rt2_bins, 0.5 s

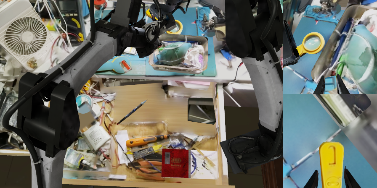R 534 -169 31, 34 21 -92, 52 -85 0, 41. L 413 -122 66, 19 -63 -75, -98 -5 -21, 18. Camera -3 5 700, 37 -3 -93, -30 -95 -9

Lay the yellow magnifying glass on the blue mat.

0 128 128 128 128 128 128 255 128 128 128 128 128 127 255
